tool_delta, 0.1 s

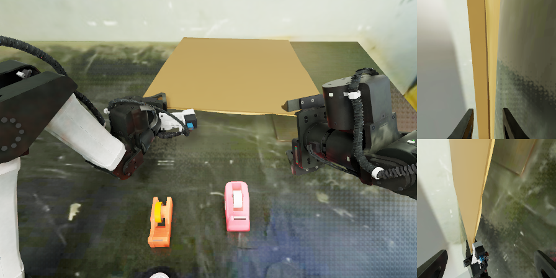R 165 356 359, -24 56 80, 16 83 -53, 94. L -130 417 535, 18 12 98, -3 99 -11, 32. Camera 515, -1 73 68, 100 1 0

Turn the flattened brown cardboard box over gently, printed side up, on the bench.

R500500500500500500500 L502502499499501500499
